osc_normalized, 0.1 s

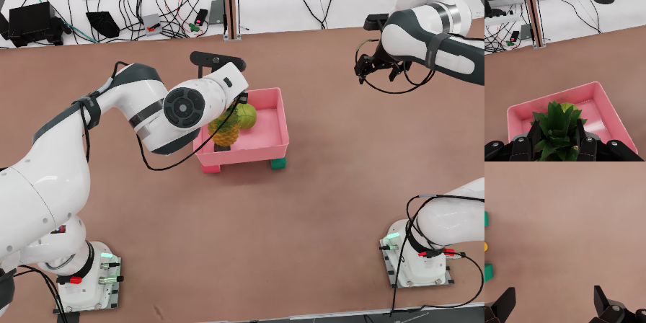R 418 -408 328, 0 0 -100, 2 -100 0, 89. L 353 36 405, 67 -20 -72, -28 -96 1, 44. Camera -216 18 1115, 45 -1 -89, -7 -100 -2

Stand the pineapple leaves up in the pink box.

[0.000, 0.000, 0.000, 0.000, 0.000, 0.000, -1.00, 0.024, -0.143, -0.050, -0.028, -0.093, -0.013, 0.89]
